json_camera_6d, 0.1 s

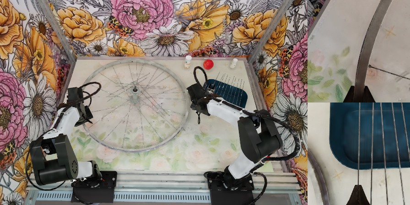R 258 17 979, 29 1 96, 87 41 -27, 1. L -361 84 933, -27 25 93, 84 -42 36, 13. Camera 928, -1 -51 -86
{"right": {"position": [0.258, 0.017, 0.979], "rotation": [0.394, -0.912, -0.114, 0.872, 0.410, -0.268], "gripper": 0.001}, "left": {"position": [-0.361, 0.084, 0.933], "rotation": [-0.476, -0.874, 0.097, 0.836, -0.415, 0.359], "gripper": 0.013}}

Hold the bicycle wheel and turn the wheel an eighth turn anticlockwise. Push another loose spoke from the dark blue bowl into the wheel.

{"right": {"position": [0.257, 0.012, 0.967], "rotation": [0.394, -0.912, -0.114, 0.872, 0.410, -0.266], "gripper": 0.000}, "left": {"position": [-0.361, 0.083, 0.933], "rotation": [-0.476, -0.874, 0.097, 0.836, -0.415, 0.359], "gripper": 0.008}}
